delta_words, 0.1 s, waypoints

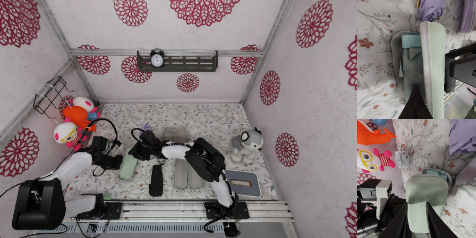R -250 770 399, -81 58 9, 57 82 -8, 35. L -297 803 349, 46 87 19, 89 -44 -13, 0. Camera 862, 0 76 65, 100 0 0

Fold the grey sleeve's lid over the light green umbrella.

R left 17 down 6 away 2 tipaway 1 close 1 L left 38 up 31 near 14 tipnear 4 cw 1 tipleft 10
